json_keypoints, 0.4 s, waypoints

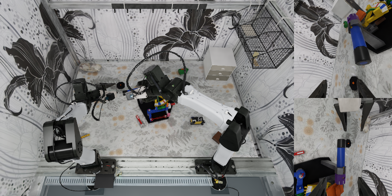R 311 80 250, 42 58 -70, 75 22 63, 50. L 372 226 179, 58 -75 -32, -60 -12 -79, 45. Camera -125 39 903, 52 1 -86, 0 -100 -1
{"right": {"points": [260.7, 10.6, 334.1, 285.0, 72.5, 228.3, 336.9, 87.8, 272.0]}, "left": {"points": [302.8, 316.1, 217.9, 352.7, 222.1, 153.6, 391.8, 230.2, 205.1]}}

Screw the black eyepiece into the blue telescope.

{"right": {"points": [260.6, 10.4, 334.1, 284.7, 72.3, 228.2, 337.2, 87.7, 272.5]}, "left": {"points": [331.8, 322.0, 221.5, 335.1, 216.1, 154.5, 403.4, 230.0, 175.4]}}
